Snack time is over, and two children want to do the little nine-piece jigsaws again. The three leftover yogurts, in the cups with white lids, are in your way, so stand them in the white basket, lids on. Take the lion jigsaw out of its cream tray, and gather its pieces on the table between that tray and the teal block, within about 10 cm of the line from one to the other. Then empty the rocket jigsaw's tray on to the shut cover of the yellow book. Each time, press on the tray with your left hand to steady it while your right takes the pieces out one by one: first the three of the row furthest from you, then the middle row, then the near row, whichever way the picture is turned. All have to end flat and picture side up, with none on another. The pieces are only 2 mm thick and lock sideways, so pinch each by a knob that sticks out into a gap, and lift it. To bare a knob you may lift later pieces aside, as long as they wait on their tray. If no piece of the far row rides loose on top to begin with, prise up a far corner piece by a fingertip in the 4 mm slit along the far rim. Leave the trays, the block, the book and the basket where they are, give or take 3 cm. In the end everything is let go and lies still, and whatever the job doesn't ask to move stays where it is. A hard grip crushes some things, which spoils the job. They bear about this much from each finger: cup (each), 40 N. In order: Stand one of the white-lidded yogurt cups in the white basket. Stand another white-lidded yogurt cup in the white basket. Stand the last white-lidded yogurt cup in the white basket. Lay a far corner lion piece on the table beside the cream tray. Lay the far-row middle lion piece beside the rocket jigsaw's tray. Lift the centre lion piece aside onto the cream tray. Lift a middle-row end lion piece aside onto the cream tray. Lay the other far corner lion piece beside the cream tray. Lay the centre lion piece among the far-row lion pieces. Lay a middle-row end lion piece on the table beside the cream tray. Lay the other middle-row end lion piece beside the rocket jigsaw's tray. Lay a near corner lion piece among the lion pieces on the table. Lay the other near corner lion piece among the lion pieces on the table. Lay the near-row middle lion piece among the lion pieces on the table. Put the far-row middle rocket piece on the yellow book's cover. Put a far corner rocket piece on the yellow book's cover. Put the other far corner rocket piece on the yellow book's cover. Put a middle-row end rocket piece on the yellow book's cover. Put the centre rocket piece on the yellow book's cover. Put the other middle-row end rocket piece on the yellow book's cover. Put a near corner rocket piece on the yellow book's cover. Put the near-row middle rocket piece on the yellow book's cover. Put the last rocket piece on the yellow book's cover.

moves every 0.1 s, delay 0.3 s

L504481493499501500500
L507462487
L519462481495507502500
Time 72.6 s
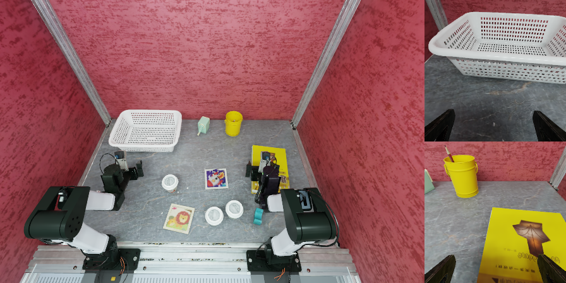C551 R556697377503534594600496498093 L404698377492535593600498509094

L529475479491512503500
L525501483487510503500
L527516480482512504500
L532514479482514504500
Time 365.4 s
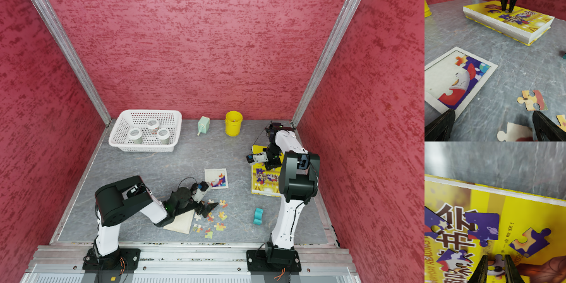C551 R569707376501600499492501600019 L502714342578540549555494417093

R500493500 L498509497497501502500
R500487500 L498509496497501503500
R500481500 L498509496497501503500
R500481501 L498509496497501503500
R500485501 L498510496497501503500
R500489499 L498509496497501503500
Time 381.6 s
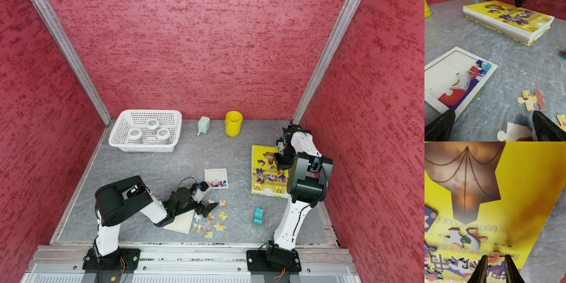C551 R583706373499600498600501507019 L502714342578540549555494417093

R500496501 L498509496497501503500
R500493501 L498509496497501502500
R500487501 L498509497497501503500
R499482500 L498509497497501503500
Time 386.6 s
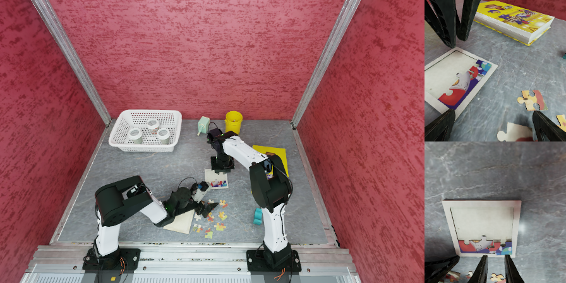C551 R510704366498600502600502508019 L502714342578540549555494417093

R490528493496500499500 L498509496497501502500
R491528493496500499500 L498509496497501503500
R493526493496500499500 L498509496497501503500
R495524493496500498500 L498509496497501502500
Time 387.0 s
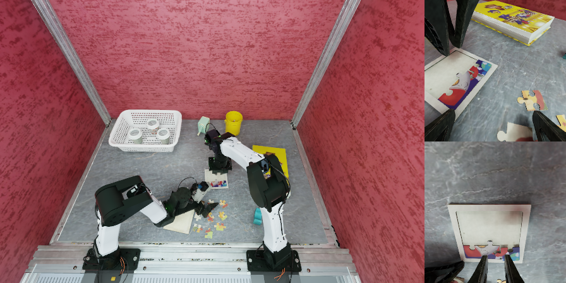C551 R507706367497600503600503507019 L502714342578540549555494417093

R496523493496500498500 L498509497497501503500
R497523493495500498500 L498509496497501502500
R498520493496500498500 L498509496497501503500
R499511496 L498509496497501503500
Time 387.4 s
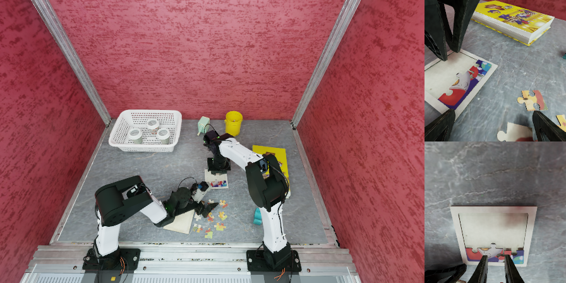C551 R506707367497600503600503508019 L502714342578540549555494417093

R499502499 L498509496497501503500
R499498501 L498509497497501503500
R499498501 L498509497497501502500
L498510497497501503500
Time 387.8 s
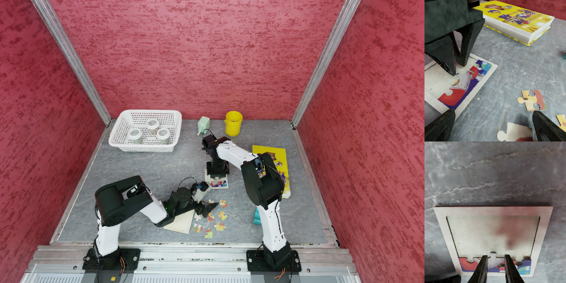C551 R506713365499600499600501507019 L502714342578540549555494417093

L498509496497501502500
L498509496497501503500
L498509496497501503500
L498509496497501502500
L498509496497501502500
L498509496497501503500
R500493501 L498509496497501502500
R499489501 L498509496497501502500
R500489501501492500500 L498509497497501503500
R501490499501485500500 L498509496497501503500
R502492497500478500500 L498509496497501503500
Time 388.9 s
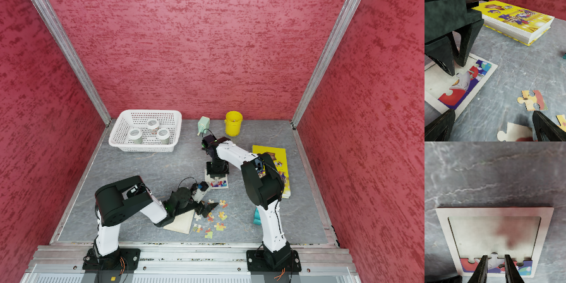C551 R506713365498600499600502507019 L502714342578540549555494417093

R503492496501474500500 L498509496497501503500
R503492496501472500500 L498509497497501503500
R504492495501471500500 L498509497497501503500
R505492495501470499500 L498509497497501503500
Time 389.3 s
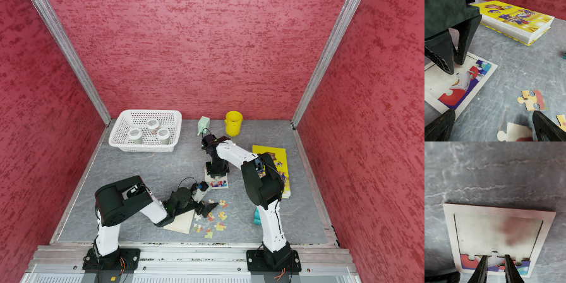C551 R506712365499600499597502522019 L502714342578540549555494417093

R505492494501470499500 L498509496497501502500
R506492494501470499500 L498509496497501502500
R506492493501470500500 L498509496497501503500
R506492493501470500500 L498509496497501503500
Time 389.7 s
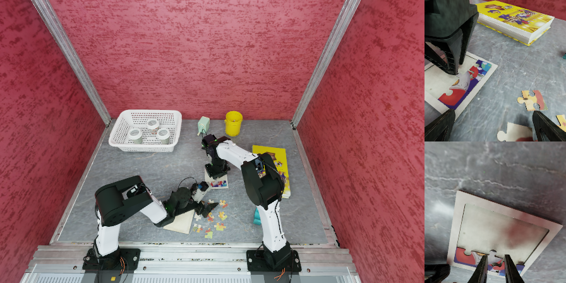C551 R506712365499600499588501547019 L502714342578540549555494417093

R506491494501470500500 L498509496497501503500
R505491495501471500500 L498509496497501502500
R505492495501471500500 L498509496497501502500
R506492494501471499500 L498509497497501503500
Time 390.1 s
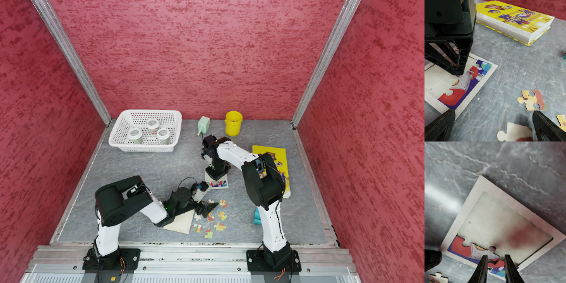C551 R507712363499600499572501569019 L502714342578540549555494417093

R507493493501470499500 L498509496497501503500
R506492493501470499500 L498509496497501503500
R506492494501470499500 L498509496497501503500
R505492495502470500500 L498509497497501502500
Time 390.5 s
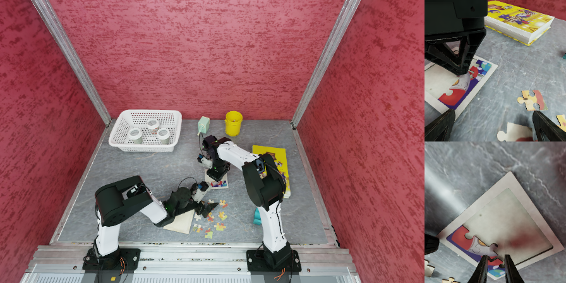C551 R507712363500600499551501586019 L502714342578540549555494417093

R506493494501470499500 L498509497497501502500
R505493494501470499500 L498509496497501503500
R504493496502470499500 L498509496497501502500
R503496494502476500500 L498509496497501502500
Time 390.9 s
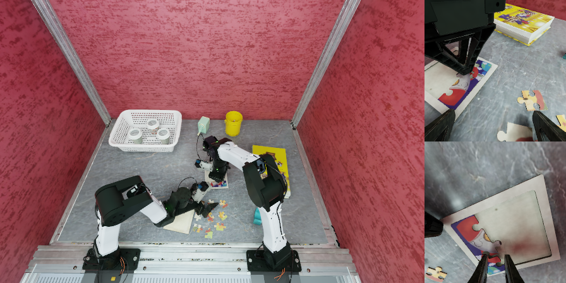C551 R508712361500600498526502596019 L502714342578540549555494417093

R502498493501482500500 L498509496497501503500
R501499493502486500500 L498509496497501503500
R499499496502490500500 L498509496497501503500
R500497497502493500500 L498509497497501502500
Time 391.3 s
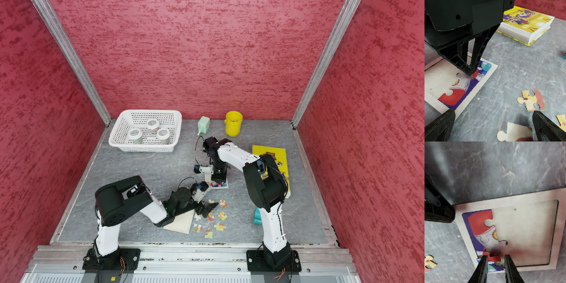C551 R509713360501600498504502600019 L502714342578540549555494417093

R501495499502496500500 L498509497497501502500
R503494499502497500500 L498509496497501503500
R503494499 L499509496497501503500
R503494498 L498509496497501502500
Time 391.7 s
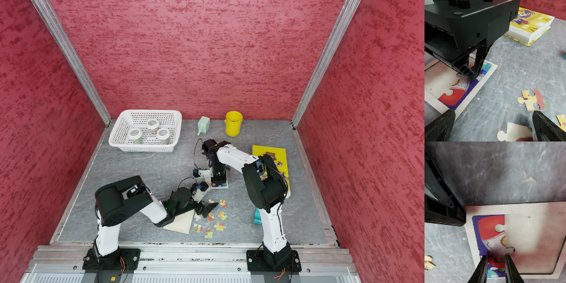C551 R508714359501600498497502600019 L502714342578540549555494417093

R503494498 L498509497497501502500
R503494499 L498509497497501503500
R502496500 L498509496497501503500
L498509496497501503500
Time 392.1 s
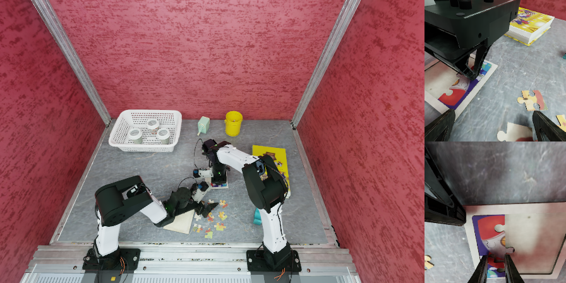C551 R508713359501600499495501600019 L502714342578540549555494417093

L498509496497501502500
L498509496497501502500
L498509496497501503500
L498509496497501503500
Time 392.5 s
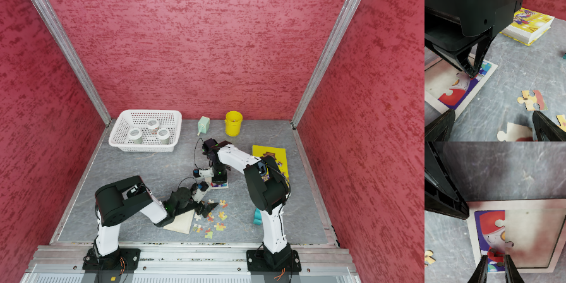C551 R508712359500600500494500600019 L502714342578540549555494417093

R501501497 L498509497497501502500
R502501496 L498509497497501502500
R501500497 L498509496497501503500
L498509496497501503500
R498497501 L498509496497501503500
R498497501 L498509497497501502500
R498498501 L498509496497501502500
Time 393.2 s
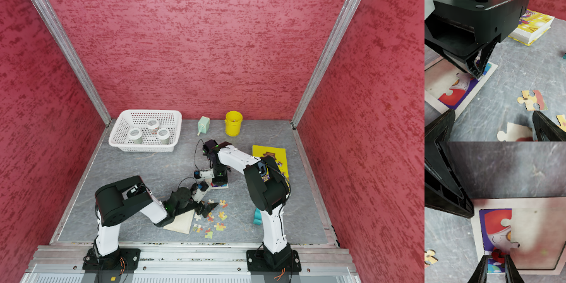C551 R509713358501600499494501600019 L502714342578540549555494417093

R499498501 L498509496497501503500
L498509496497501503500
L498509496497501502500
L498509497497501503500
L498509496497501503500
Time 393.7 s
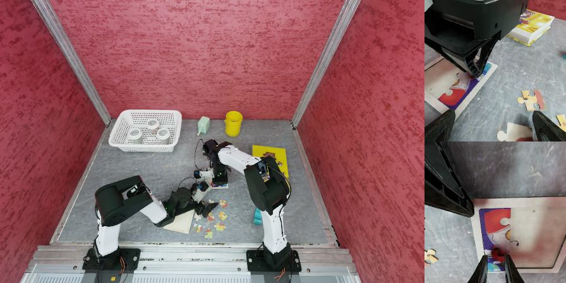C551 R509712358501600500494500600019 L502714342578540549555494417093

L498509496497501503500
L498509496497501502500
L498509497497501502500
R498504499499500500500 L498509497497501503500
R497507497498500499500 L498509496497501502500
R498510496497500499500 L498509496497501502500
R499512496496500498500 L498509496497501503500
R501513497496500498500 L498509496497501503500
R501513497496500498500 L498509496497501502500
R501513497496500498500 L498509497497501502500
R501513497496500498500 L498509496497501503500
R501513497496500498500 L498509496497501503500
R501511498497500498500 L498509496497501502500
R500505499498500499495 L498509497497501503500
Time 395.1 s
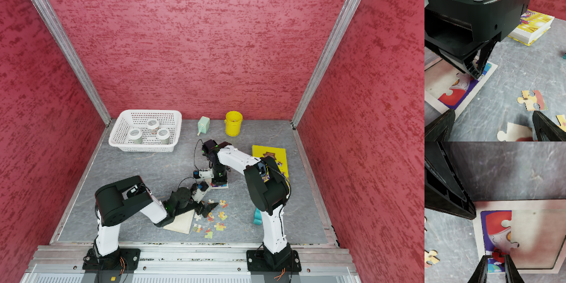C551 R508713358501600499494501600019 L502714342578540549555494417093

R500503499499500500495 L498509496497501503500
R499503499499500500492 L498509496497501502500
R499502499500500500493 L498509496497501502500
R499502500500500500495 L498509496497501503500
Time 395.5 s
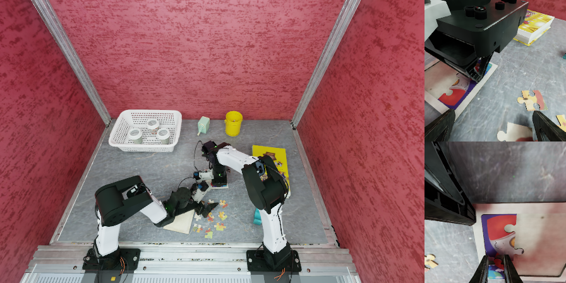C551 R509715357503600497494503600014 L502714342578540549555494417093

R499502501500500500495 L498509496497501503500
R499502501501500500495 L498509496497501502500
R499501501501500501495 L498509497497501502500
R499498501501500500505 L498509497497501502500
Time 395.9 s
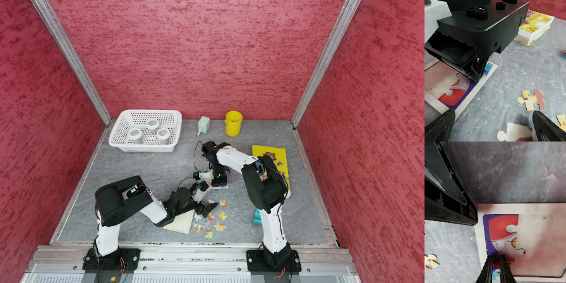C551 R509715357503600496494504600008 L502714342577541549555494417093

R500494500 L499508496497501502500
R500488500 L499508496497501502500
R499482501 L499509496497501502500
R499482502 L498509497497501502500
R501484500 L498509497497501502500
R503488498 L498509496497501502500
R503489497 L499509496497501502500
R503489497 L499509496497501502500
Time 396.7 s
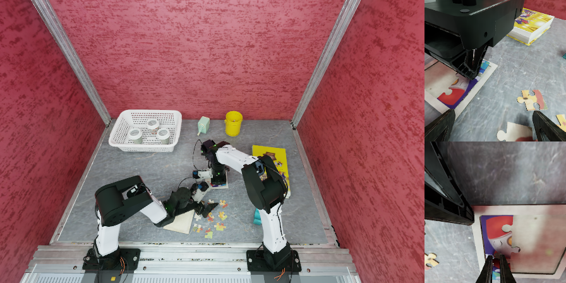C551 R507713358502600498494502600008 L502714342578541548555494417093

R503489498 L499509496497501502500
R502490499 L498509497497501502500
R501491500 L498509497497501502500
R501492501 L498509497497501502500
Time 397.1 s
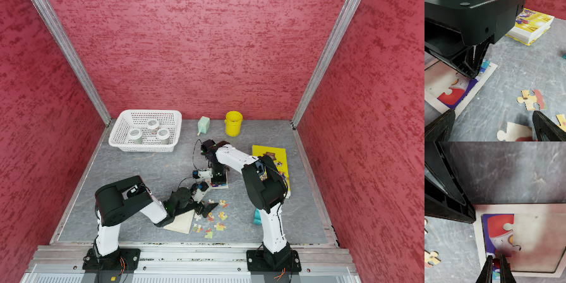C551 R508713357503600496494504600008 L502714342578540548555494417093

R500493501 L499509496497501502500
R500493502 L499509496497501502500
R499494502 L499509496497501502500
R499496502 L498509497497501503500
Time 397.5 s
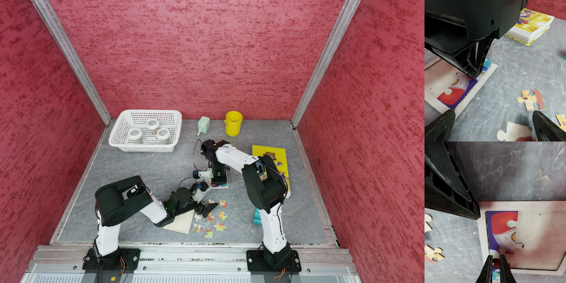C551 R508712357504600495494505600008 L502714342578540548555494417093

L498509497497501503500
L498509497497501503500
L498509497497501503500
L499509496497501502500
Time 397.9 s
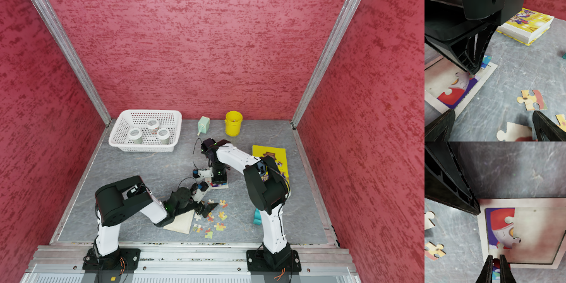C551 R508710357503600497494503600008 L502714342578540548555494417093

R510487506500504500500 L499509497497501502500
R521474512500507500500 L498509497497501502500
R532476519500511500500 L498509497497501502500
R541484523500514500500 L499509496497501503500
R543496519498514500500 L499509497497501502500
R541502518497514499500 L499509497497501502500
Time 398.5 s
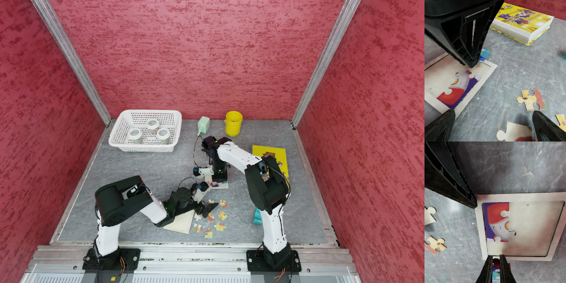C551 R511705361502600499498501600008 L502714342578540548555494417093

R539503519498514500500 L498509497497501503500
R536504520499513500500 L498509497497501503500
R538508520498514500500 L498509497497501503500
R539511520497514499500 L498509497497501503500
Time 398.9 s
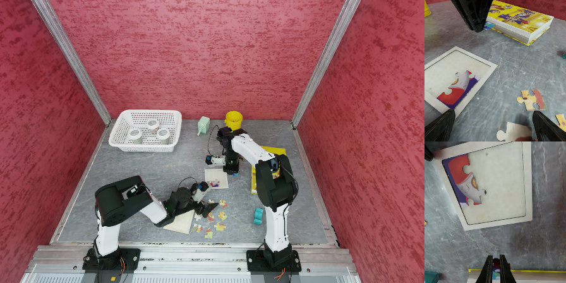C551 R524702368501600499514500599008 L502714342578540548555494417093

R538513520496514499500 L498509497497501503500
R539515520495514499500 L498509496497501503500
R539515519495514500500 L498509497497501503500
R538515519496514500500 L498509497497501503500
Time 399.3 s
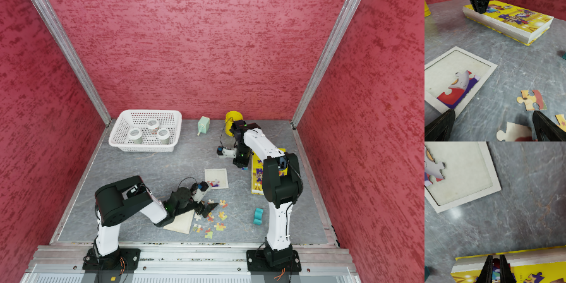C551 R536700376501600502529498596008 L502714342578540548555494417093

R539515518496515500500 L498509497497501503500
R539515518495515500500 L499509497497501502500
R537515518495515500500 L499509497497501502500
R539516518495515500500 L499509497497500502500
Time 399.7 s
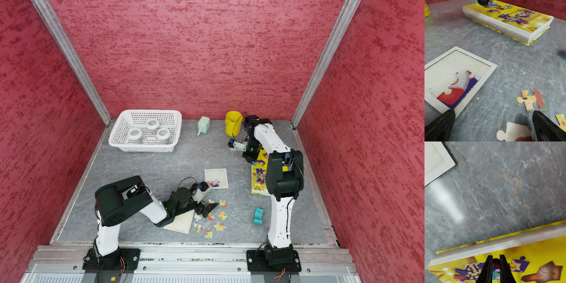C551 R548700384501600502543498590008 L502714342578540548555494417093

R537516515495514501500 L498509497497501502500
R534517512494513501500 L498509497497500502500
R527517508494511501500 L498509497497500502500
R519522504494508501500 L498509497497501503500
